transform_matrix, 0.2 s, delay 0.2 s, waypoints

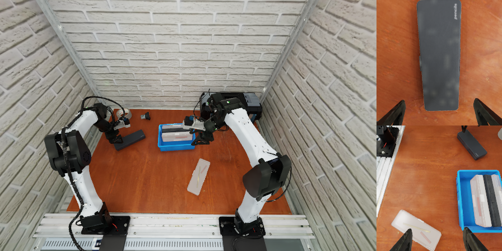R 313 -82 261, -8 68 -73, 99 11 0, 60. L 438 362 82, 13 -20 -97, -84 -54 0, 87. Camera -48 -57 800, 63 0 -78, 0 -100 1
right matrix: -0.077 0.994 -0.075 0.313 0.729 0.108 0.676 -0.082 0.680 -0.003 -0.733 0.261; gripper: 0.060
left matrix: 0.524 -0.841 0.132 0.438 -0.816 -0.541 -0.203 0.362 0.242 -0.001 -0.970 0.082; gripper: 0.087

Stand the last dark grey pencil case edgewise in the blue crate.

right matrix: -0.072 0.995 -0.066 0.314 0.730 0.098 0.676 -0.081 0.679 0.000 -0.734 0.260
left matrix: 0.521 -0.844 0.127 0.440 -0.816 -0.537 -0.213 0.361 0.248 0.008 -0.969 0.053
